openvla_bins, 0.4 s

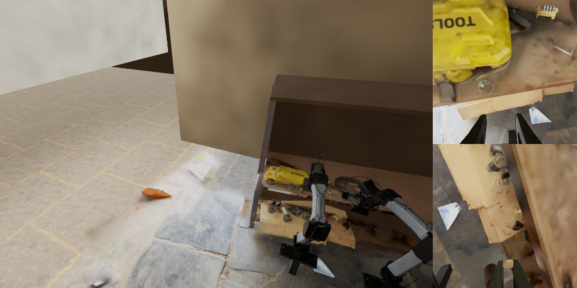R 800 383 1246, -10 53 84, 56 -67 49, 12. L 560 268 1280, 23 39 89, 89 29 -35, 33. Camera 1417, 0 -85 -53

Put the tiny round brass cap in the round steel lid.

146 67 162 128 158 217 0 129 127 128 128 128 130 91
